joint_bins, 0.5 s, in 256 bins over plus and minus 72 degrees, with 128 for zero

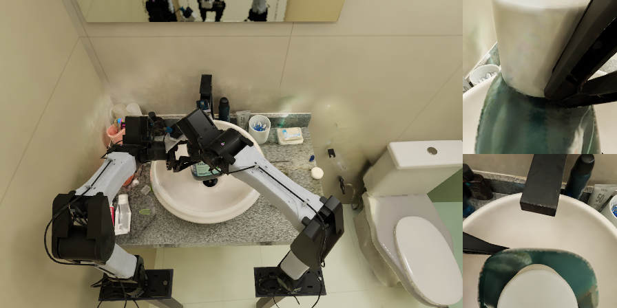R joints 45 90 92 -54 24 27, 333 11 279, 69 12 -72, 17 -99 0, 41. L joints -4 89 60 -18 65 50, 344 50 216, 21 -93 -31, -98 -20 -8, 70. Camera -144 -37 940, 55 -2 -84, -2 -100 1

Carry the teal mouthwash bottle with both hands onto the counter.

120 130 170 82 124 129 81 107 122 148 117 118 102 79
